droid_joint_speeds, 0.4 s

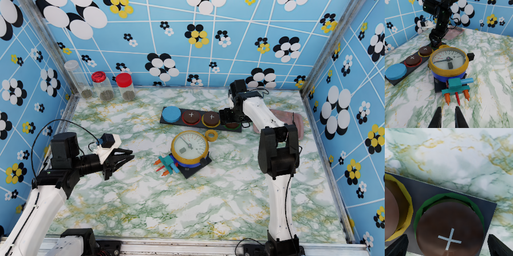R joints 11 135 114 -50 1 2, 529 -202 36, 32 5 -95, 16 -99 0, 90. L joints 3 55 38 -21 59 34, 254 172 215, 44 -84 -33, -89 -46 0, 15. Camera -93 -31 884, 56 1 -83, 2 -100 1

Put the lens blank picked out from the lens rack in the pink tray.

[0.00, 0.02, 0.00, 0.02, 0.00, 0.00, 0.02, 0.00, 0.00, 0.00, 0.00, 0.00, 0.00, 0.84]
